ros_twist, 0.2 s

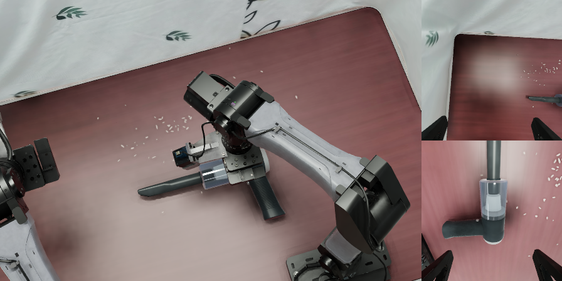R 237 -87 140, -1 -1 -100, 100 -1 -1, 94. L 276 278 311, 47 0 -88, 2 -100 1, 95. Camera -81 57 1312, 29 -9 -95, -28 -96 0

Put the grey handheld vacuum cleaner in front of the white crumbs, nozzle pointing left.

finished: true
